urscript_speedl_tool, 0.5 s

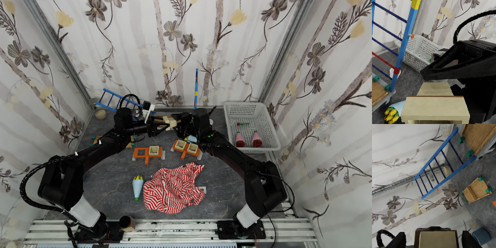R -57 627 532, -71 31 63, 3 91 -42, 51. L -98 624 516, 94 13 31, 34 -39 -85, 49. Camera 891, 0 77 63, 100 0 0

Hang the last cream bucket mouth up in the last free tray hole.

speedl(in_tool([0.001, -0.008, -0.058, 0.03, 0.01, -0.01]), a=5) # right
rq_move(115) # right
speedl(in_tool([-0.147, -0.105, -0.068, 0.57, -0.84, 0.33]), a=5) # left
rq_move(152) # left
